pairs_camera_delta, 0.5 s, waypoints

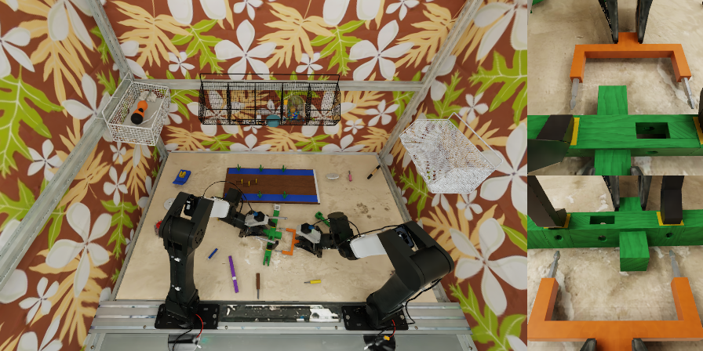R 135 262 888, -84 18 50, 22 -75 63, 21. L 2 227 917, 85 45 26, -21 76 -61, 22. Camera 874, 1 -63 -78

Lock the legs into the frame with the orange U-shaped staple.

R: position x=-5 y=-3 z=-3 rotation rx=+0.7 ry=-0.3 rz=+0.2 grip=-21 | L: position x=-3 y=+5 z=+4 rotation rx=-0.4 ry=-1.2 rz=+0.9 grip=-22
